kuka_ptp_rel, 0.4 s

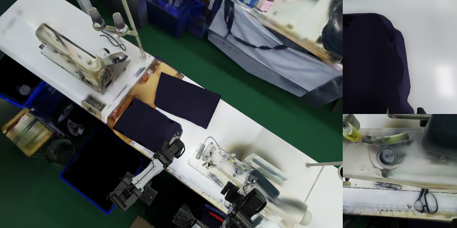R joints -12 77 97 -84 -7 -12, 276 -215 301, 44 3 -90, 4 -100 -2, 95. L joints -12 80 40 -20 -8 -18, 319 138 61, 51 4 -86, 13 -99 3, 28. Camera 172 77 1389, 21 13 -97, 55 -84 0

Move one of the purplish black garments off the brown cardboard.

L: PTP_REL {A1 -0.58, A2 1.74, A3 -1.05, A4 2.79, A5 -0.49, A6 -0.67}
L: GRIP(28.3)
